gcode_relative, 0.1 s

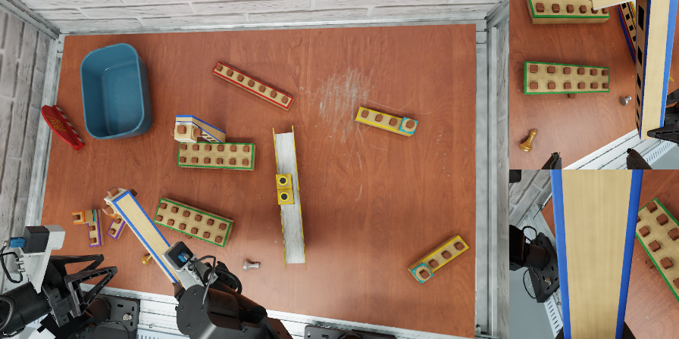R 147 30 175, 7 80 -59, 65 -49 -58, 31. L 172 160 234, 38 -51 -77, -21 -86 46, 45. Camera 318 -181 696, 9 17 -98, 7 -98 -17

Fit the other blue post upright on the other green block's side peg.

T1 G91 G1 X2.9 Y-0.2 Z5.8 A-1.2 B-2.7 C-1.9 S0.0
T2 G91 G1 X-3.5 Y5.6 Z-7.5 A1.9 B-0.6 C-3.7 S45.6
